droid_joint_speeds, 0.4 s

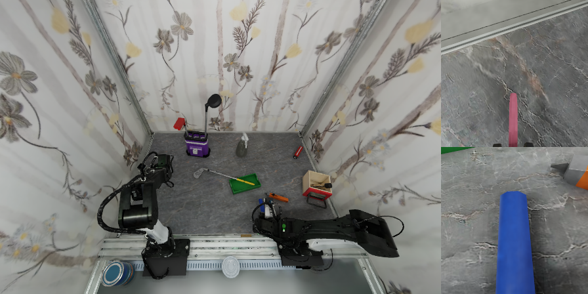R joints 76 64 17 -25 41 67, 146 -164 29, 68 5 -74, 6 -100 -1, 24. L joints 6 94 49 -21 -33 -56, 325 433 67, 29 58 -76, 92 -39 5, 14. Camera -112 73 897, 63 -2 -78, -1 -100 1

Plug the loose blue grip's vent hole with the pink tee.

[-0.25, 0.13, 0.33, 0.11, -0.28, 0.00, 1.00, -0.30, -0.24, -0.14, 0.17, 0.15, -0.02, 1.00]
